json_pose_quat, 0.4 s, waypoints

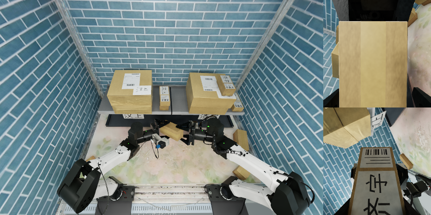R 249 -32 259, 28 94 -21, -42 -8 -90, 60. L 271 22 239, 35 -93 -9, -44 -8 -90, 91. Camera -103 70 881, 64 -2 -77, -1 -100 2
{"right": {"position": [0.249, -0.032, 0.259], "rotation": [0.626, -0.734, 0.262, 0.032], "gripper": 0.060}, "left": {"position": [0.271, 0.022, 0.239], "rotation": [0.031, 0.290, -0.679, 0.674], "gripper": 0.091}}

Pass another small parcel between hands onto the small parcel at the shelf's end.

{"right": {"position": [0.220, -0.088, 0.245], "rotation": [0.558, -0.787, 0.263, 0.005], "gripper": 0.019}, "left": {"position": [0.240, 0.125, 0.218], "rotation": [0.048, 0.495, -0.592, 0.634], "gripper": 0.092}}
